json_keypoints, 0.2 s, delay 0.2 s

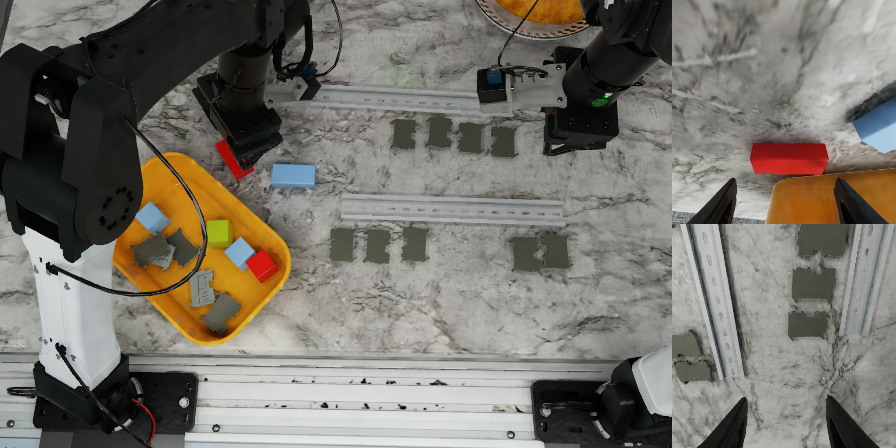R 325 -227 99, 1 11 -99, 100 -7 1, 54. L 336 174 41, -18 27 -95, -83 -56 -1, 69. Camera 7 -6 712, 30 6 -95, 2 -100 -5
{"right": {"points": [323.8, -240.5, 218.6, 288.6, -224.2, 99.1, 362.3, -229.6, 99.5]}, "left": {"points": [356.9, 141.5, 155.0, 299.0, 148.9, 41.1, 372.6, 198.9, 41.7]}}

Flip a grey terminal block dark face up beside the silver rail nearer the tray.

{"right": {"points": [323.9, -240.6, 218.7, 288.7, -224.3, 99.3, 362.4, -229.7, 99.7]}, "left": {"points": [315.5, 154.4, 216.1, 268.1, 143.4, 97.8, 322.7, 212.8, 102.5]}}
